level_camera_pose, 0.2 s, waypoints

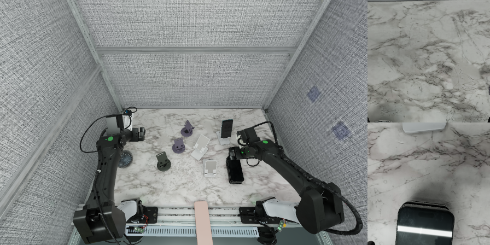R 299 764 404, -5 92 38, 99 1 10, 98. L -261 629 465, 5 68 73, 100 -1 -6, 98. Camera 876, -1 77 64, 100 1 0
R575691351495592538599501510098 L435657366505568573600499494098

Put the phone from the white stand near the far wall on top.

R574684361487577563599503517098
